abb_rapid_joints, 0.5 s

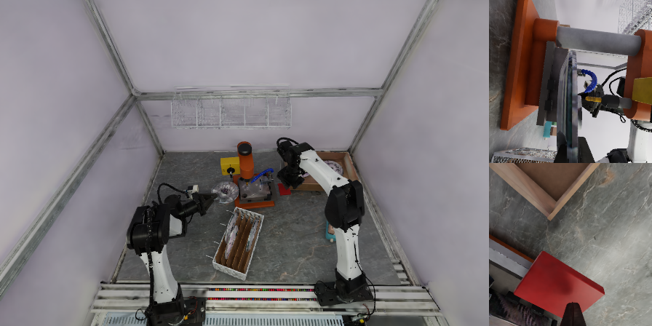R joints 16 123 114 -79 0 71, 409 -179 114, 5 3 -100, -82 -57 -5, 0. L joints 1 118 40 72 64 -90, 404 160 103, 44 -89 -4, 11 1 99, 6. Camera -93 58 882, 66 -5 -75, -10 -99 -2
T_ROB_R: MoveAbsJ [16.4,122.8,114.3,-78.6,-0.4,71.2], vmax, fine, tool0;
T_ROB_R: g_MoveTo 0.0;
T_ROB_L: MoveAbsJ [1.1,118.4,40.4,72.2,64.2,-90.5], vmax, fine, tool0;
T_ROB_L: g_MoveTo 5.8;

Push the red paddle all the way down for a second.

T_ROB_R: MoveAbsJ [16.4,122.5,114.3,-78.6,-0.4,71.2], vmax, fine, tool0;
T_ROB_L: MoveAbsJ [-3.1,121.3,43.0,78.8,60.2,-90.5], vmax, fine, tool0;
T_ROB_L: g_MoveTo 0.0;
